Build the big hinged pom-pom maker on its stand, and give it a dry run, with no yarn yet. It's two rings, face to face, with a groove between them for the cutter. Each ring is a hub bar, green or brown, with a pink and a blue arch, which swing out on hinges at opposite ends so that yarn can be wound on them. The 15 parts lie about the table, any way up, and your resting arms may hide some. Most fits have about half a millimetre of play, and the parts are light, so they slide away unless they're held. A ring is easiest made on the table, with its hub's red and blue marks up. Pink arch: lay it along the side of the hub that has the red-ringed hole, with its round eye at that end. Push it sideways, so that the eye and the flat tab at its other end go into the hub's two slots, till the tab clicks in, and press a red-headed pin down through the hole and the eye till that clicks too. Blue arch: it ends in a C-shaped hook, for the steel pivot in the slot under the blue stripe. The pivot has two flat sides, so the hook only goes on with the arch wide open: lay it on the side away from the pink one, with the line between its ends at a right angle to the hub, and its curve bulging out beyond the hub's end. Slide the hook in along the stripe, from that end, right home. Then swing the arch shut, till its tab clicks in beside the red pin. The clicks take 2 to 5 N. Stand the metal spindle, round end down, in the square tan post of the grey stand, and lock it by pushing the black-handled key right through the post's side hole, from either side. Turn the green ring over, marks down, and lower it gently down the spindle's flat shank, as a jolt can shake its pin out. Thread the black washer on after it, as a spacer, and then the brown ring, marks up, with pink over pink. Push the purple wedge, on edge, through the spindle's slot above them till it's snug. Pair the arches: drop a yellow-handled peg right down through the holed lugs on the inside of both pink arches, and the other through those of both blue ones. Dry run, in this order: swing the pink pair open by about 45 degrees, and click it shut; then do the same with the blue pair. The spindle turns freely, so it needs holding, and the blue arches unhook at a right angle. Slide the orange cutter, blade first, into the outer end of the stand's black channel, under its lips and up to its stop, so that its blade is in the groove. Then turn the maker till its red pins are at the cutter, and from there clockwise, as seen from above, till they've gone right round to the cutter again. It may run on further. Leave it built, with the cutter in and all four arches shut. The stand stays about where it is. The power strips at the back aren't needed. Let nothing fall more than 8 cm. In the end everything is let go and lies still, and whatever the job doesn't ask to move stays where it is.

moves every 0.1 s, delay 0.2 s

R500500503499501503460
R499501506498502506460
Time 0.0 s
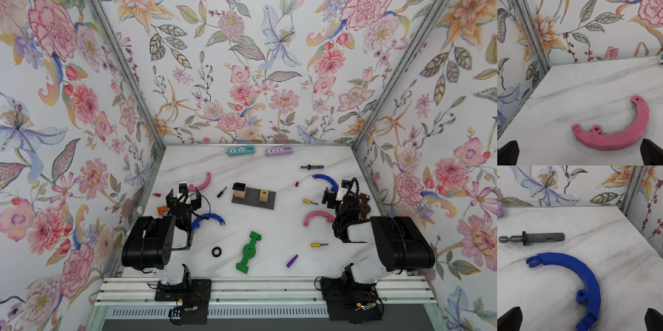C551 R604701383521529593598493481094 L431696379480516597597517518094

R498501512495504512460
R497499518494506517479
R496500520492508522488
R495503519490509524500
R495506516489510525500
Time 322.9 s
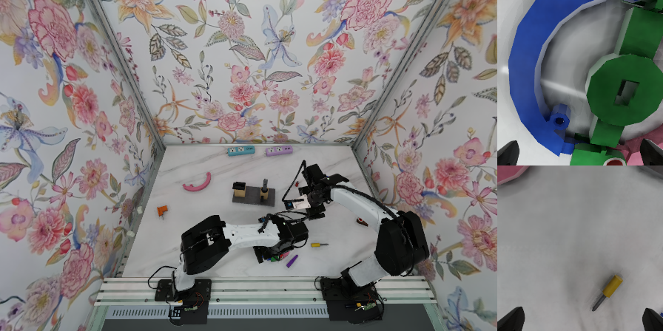C551 R564702361493598520479479595090 L524716319497600508593500537093

L501511497
L501512497
L501512497
L500509497
L500506497
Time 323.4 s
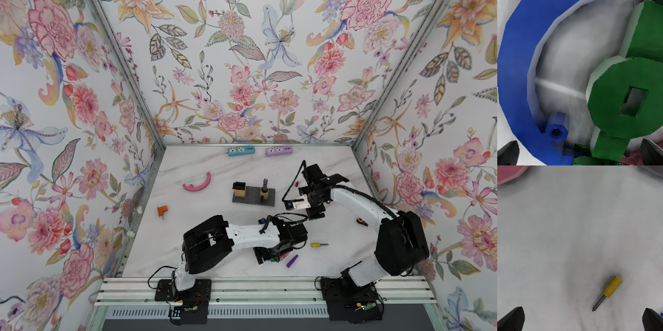C551 R564702361493598520479479595090 L524720319497600508593500537093

L500503497
L500503497
L500503497
L500503497
L500503497
L500503497
L500503497
L499502497
L499502498
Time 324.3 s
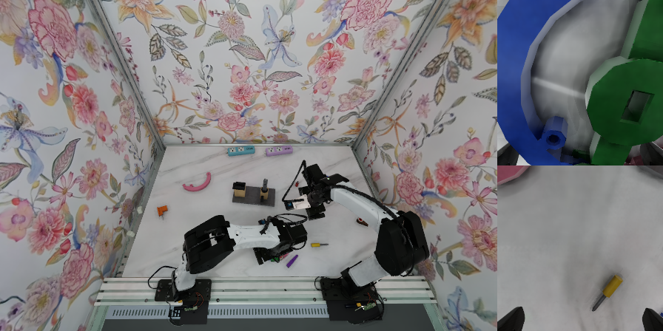C551 R564702361493598520479479595090 L524721319497600508593500537093

hold
hold
hold
L499500499500500500466
L499500499500500500466
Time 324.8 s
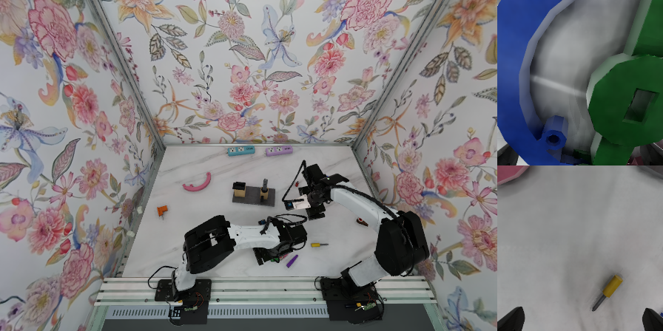C551 R564702361493598520479479595090 L524722318498600507593500537093

L500500500500500500481
L499500500500500500489
L499500500500500500489
L499500500500500500489
hold
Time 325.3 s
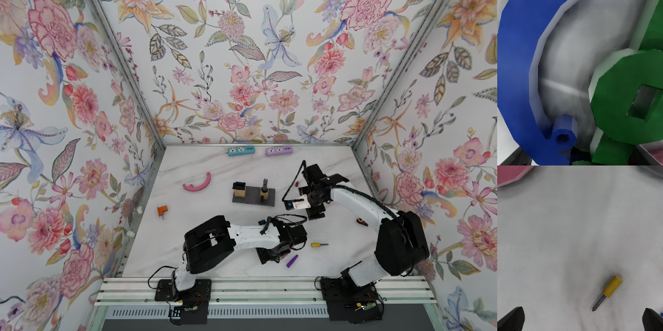C551 R564702361493598520479479595090 L524722318498600507593500537071

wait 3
L499500500500500500520
L499500500500500500520
L500499500500500500515
L502497501
L502497501
L502498501
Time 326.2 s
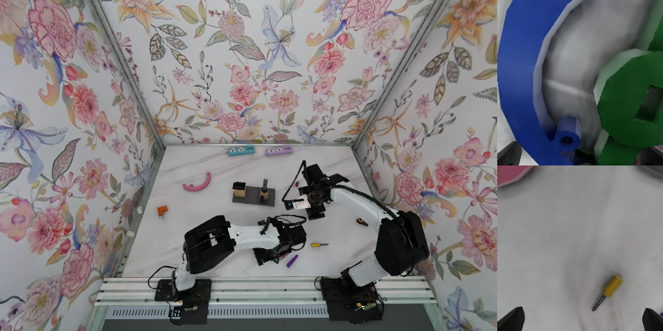C551 R564702361493598520479479595090 L524723318497600506593500537090

L502497501
L502497501
L502497501
L502497501
L502497501
L502498501
L502498501
L502498501
L502498501
L502498501
L502498501
L502498500
L502498500
R503499501500502501500 L502492500
R507498502501505501500 L502485500
R514496504501510502500 L502472500
R519495506502515503500 L502460500
R523494507503518504500 L502458506501504499500
R523494507503519504500 L501461511502507500500
R518495506503515504500 L502474519504513501500
R511495505503511503500 L501485525505516503500
